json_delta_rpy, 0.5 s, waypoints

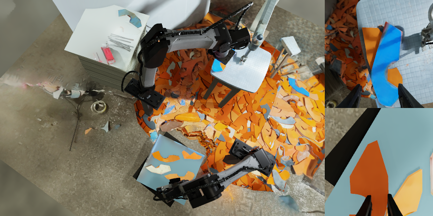R -334 -76 109, -15 19 -97, 76 65 1, 24. L 301 66 586, 39 -5 -92, -13 -99 0, 55. Camera -266 35 1420, 24 15 -96, 53 -85 0

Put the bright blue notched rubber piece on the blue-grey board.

{"right": {"position": {"x": -5.1, "y": -1.5, "z": -7.1}, "rotation": {"roll": 0.0, "pitch": 0.0, "yaw": -0.9}, "grip": 0.00}, "left": {"position": {"x": 2.0, "y": 1.9, "z": -23.2}, "rotation": {"roll": 0.1, "pitch": -0.1, "yaw": 0.0}, "grip": 0.60}}
